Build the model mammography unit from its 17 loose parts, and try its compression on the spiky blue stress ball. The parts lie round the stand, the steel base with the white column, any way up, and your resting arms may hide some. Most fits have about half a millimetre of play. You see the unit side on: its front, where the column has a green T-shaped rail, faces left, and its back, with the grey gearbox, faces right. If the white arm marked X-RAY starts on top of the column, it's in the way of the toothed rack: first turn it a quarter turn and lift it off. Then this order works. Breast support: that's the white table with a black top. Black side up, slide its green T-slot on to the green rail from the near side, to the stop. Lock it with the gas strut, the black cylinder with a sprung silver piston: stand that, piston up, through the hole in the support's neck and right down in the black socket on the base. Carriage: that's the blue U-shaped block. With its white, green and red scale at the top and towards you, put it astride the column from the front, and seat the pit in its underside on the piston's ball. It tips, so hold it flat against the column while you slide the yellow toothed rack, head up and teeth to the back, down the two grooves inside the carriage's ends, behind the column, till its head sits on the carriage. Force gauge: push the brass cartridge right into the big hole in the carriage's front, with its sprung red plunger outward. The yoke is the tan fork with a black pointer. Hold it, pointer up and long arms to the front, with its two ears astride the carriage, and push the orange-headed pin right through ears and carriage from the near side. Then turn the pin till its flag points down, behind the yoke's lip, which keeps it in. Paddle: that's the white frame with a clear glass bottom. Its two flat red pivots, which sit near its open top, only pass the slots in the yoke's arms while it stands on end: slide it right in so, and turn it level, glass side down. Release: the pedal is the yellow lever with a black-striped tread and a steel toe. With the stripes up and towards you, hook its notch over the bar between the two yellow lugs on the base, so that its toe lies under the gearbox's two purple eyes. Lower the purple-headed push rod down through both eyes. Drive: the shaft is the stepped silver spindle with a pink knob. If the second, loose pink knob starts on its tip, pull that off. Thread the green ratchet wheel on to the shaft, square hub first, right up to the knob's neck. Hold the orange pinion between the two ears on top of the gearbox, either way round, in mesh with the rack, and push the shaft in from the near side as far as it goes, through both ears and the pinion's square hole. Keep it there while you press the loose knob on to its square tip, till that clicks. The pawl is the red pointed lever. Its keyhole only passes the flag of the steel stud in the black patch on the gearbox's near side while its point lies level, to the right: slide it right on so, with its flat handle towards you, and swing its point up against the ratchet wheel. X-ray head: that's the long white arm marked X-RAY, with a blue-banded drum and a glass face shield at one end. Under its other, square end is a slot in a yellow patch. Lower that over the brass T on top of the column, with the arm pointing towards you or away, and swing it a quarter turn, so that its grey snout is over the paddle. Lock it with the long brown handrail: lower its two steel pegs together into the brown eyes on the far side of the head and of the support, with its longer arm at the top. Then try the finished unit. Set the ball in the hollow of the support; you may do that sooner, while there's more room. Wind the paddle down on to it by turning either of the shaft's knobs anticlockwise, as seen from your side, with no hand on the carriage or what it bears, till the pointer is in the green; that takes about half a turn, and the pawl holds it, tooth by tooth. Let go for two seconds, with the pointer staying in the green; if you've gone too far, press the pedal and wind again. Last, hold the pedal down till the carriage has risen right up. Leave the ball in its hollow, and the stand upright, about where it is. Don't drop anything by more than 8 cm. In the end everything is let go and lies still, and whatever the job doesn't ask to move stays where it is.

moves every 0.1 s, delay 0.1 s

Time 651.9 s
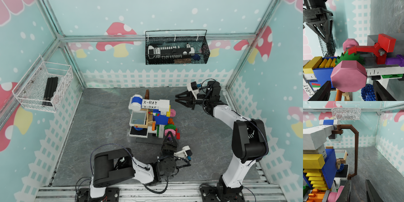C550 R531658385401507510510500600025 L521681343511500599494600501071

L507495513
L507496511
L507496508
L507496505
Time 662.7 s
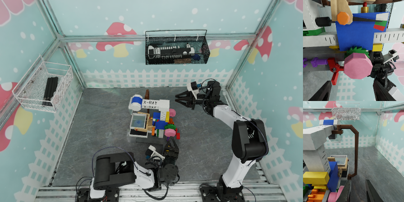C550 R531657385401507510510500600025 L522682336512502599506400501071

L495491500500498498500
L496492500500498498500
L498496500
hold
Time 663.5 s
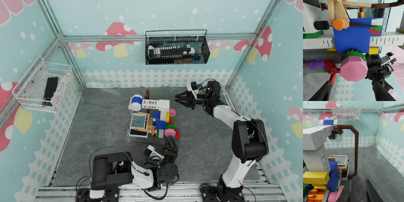C550 R531657385401507510510500600025 L521680336510502599505400501071

hold
hold
hold
hold
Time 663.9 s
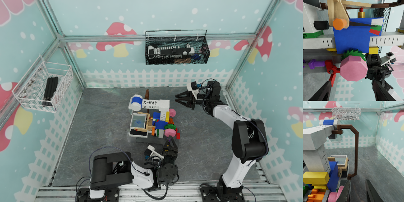C550 R531657385401507510510500600025 L521680336510502599504400501071

hold
hold
hold
hold
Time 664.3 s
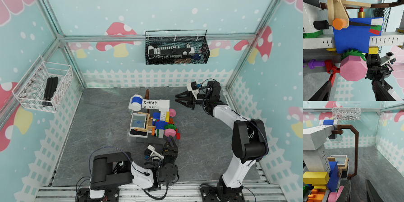C550 R531657385401507510510500600025 L521680336510502599504400501071

hold
hold
hold
hold
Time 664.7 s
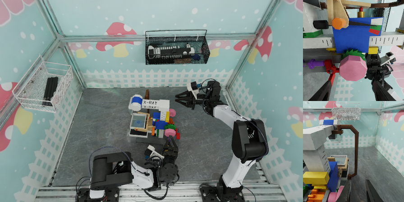C550 R531657385401507510510500600025 L521680336510502599504400501071

hold
hold
hold
R498499485497500495476 L487500501499500501500
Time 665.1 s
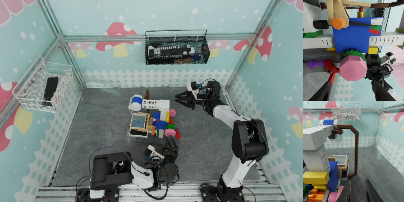C550 R531657385401507510510500600025 L521680336510502599504400501071

R497497470494500491476 L474499502498500503500
R495494457492500487492 L463501504497500505500
R497490464496500490500 L472505503497500506500
R495495462495500489500 L473510505496500508500
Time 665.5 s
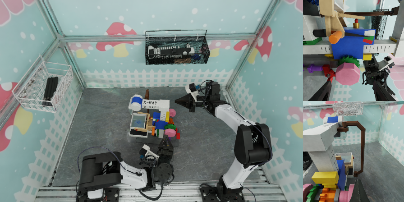C550 R530657378401514508509505599000 L514676336510502599502400502071

R494504460491499487500 L471513505496500510500
R491506453489498485500 L462513505495500511500
R494501463492498489500 L471512504496500509500
R494500462493498488500 L471512503496500509500
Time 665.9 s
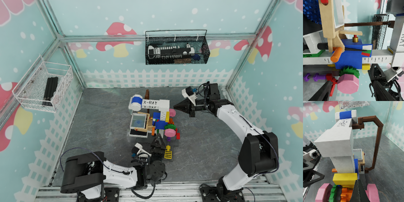C550 R527656367403525505508511599000 L505675337510506599506400505071

R492502460492497486500 L468515503495501510500
R489503455492496485500 L462515504495500511500
R489505452493496483500 L457512504494500511500
R492510452494497481500 L456513504494501513500
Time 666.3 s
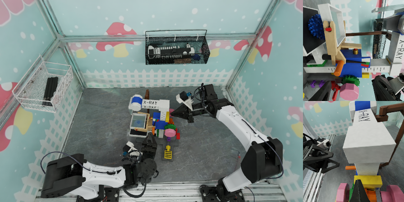C550 R522657356407537498504517598000 L495674337510509599509401508071

R495511459496498482500 L461516503494501513500
R500518463498499482500 L476519502495501512500
R505524464500500481500 L491521500496501512500
R507528465500500481500 L497521500496501511500
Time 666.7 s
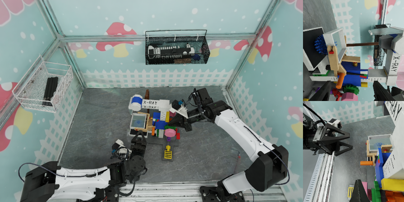C550 R519660343415552492503519598000 L485672338509512599512401511071

R510533463499501482500 L497518501497501508500
R513536465498502483500 L497516501498500507500
R514538464498503484500 L497514501498500505500
R512527475498503488500 L497511501499500505500
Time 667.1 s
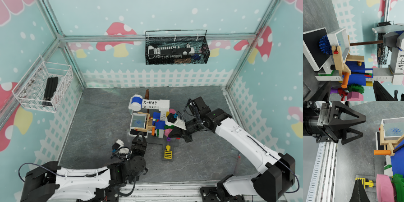C550 R520668332425565491503517598000 L484675338510514598517402513071

R508529478498504489500 L498506501
R505532480498505489500 L498503501
R504541474497506487500
R503529483498506491500
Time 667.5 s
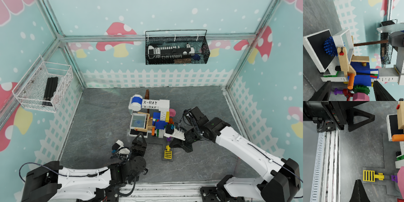C550 R521678323433574489505519598000 L484678338509516598521403514071

R502529497502508492500
R500534507505509492500 L501498500
R498543508507508491500
R499534508506507493500
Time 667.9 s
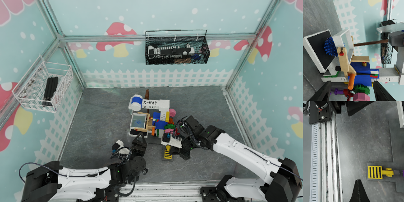C550 R521688320441580492511518598000 L484678338509516598521403513071

R500534514507507494500
R501532517509507495500
R502535516509506495500
R502532514508506495500
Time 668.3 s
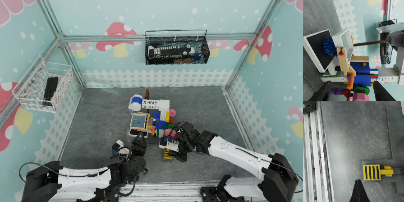C550 R521699322446584500517511598000 L484677338509515598521403513071

R501523513507505497500
R500518510506504498500
R501516507504503499500
R502517504503502499500
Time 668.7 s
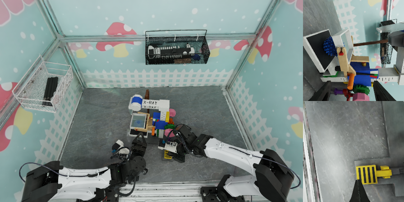C550 R521706326450586506520504598000 L484678338509515598521403513071

R503516502
R503515502
R502514502502502499500
R503514501
